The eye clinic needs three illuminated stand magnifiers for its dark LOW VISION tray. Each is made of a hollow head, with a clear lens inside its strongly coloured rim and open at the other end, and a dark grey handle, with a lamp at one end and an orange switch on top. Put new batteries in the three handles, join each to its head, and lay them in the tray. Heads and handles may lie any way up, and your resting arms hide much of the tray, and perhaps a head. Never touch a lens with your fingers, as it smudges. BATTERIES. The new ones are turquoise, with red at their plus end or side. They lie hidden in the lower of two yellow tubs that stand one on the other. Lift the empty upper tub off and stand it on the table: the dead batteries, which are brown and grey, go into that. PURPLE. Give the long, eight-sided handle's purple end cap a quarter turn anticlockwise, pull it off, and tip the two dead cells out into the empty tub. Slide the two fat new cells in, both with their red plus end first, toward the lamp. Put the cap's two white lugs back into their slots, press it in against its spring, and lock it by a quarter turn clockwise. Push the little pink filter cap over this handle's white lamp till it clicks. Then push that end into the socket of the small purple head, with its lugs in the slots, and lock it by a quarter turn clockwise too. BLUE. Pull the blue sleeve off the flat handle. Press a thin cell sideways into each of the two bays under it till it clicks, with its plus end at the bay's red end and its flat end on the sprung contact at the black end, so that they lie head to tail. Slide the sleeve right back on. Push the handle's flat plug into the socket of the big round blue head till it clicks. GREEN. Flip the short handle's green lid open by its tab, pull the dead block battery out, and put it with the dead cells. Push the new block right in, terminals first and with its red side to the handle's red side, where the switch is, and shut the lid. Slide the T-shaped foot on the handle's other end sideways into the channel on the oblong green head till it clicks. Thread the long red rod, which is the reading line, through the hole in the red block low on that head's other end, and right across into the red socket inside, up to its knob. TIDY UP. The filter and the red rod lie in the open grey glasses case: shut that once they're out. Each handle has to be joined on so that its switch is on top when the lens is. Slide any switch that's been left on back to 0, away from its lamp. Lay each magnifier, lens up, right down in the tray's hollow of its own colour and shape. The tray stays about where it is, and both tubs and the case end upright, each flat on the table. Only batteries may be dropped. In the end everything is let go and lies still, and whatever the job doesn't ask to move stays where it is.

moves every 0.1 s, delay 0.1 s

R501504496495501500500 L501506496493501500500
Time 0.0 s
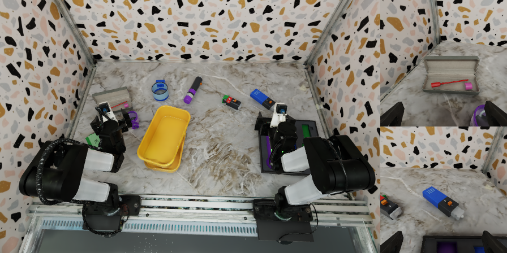C560 R581686373510524596599496491095 L417681373462520590592505538095

R503509493489502500500 L503513493486501501500
R496499498488504502500 L508505489481503500500
R490488506489506505500 L514496489479505498500
R471487521489506508500 L522491487477508496500
